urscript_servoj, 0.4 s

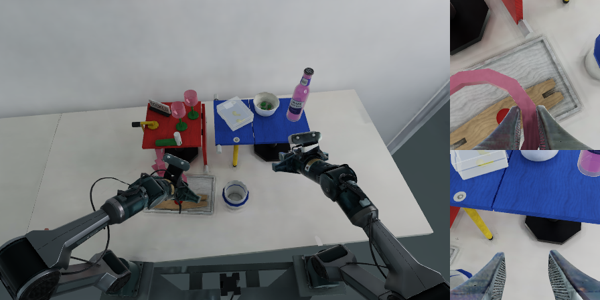R joints 17 58 -43 1 32 6, 285 -206 248, 73 23 -65, 24 -97 -7, 38. L joints -38 76 -40 11 34 -23, 237 119 149, 44 -25 -86, -48 -88 1, 15. Camera -123 11 916, 54 -3 -84, -4 -100 1
servoj([0.3005, 1.0083, -0.7519, 0.0179, 0.5624, 0.1124]) # right
rq_move(157) # right
servoj([-0.6555, 1.3206, -0.7064, 0.1953, 0.5971, -0.3929]) # left
rq_move(216) # left

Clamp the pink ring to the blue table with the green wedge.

servoj([0.6364, 1.3696, -0.9893, -0.0305, 0.4012, 0.1685]) # right
rq_move(155) # right
servoj([-0.4390, 1.2222, -0.6129, -0.3065, 0.5667, 0.4392]) # left
rq_move(255) # left
